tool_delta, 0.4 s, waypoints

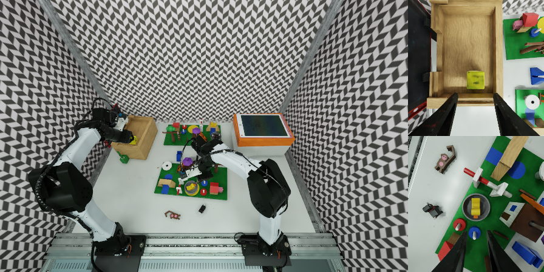R -40 702 306, -34 93 -15, -41 0 91, 32. L -421 623 506, 6 86 50, 99 0 -12, 58. Camera 795, -1 77 64, 100 1 0

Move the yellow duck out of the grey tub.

R503499503501500499501 L499500502500499500501
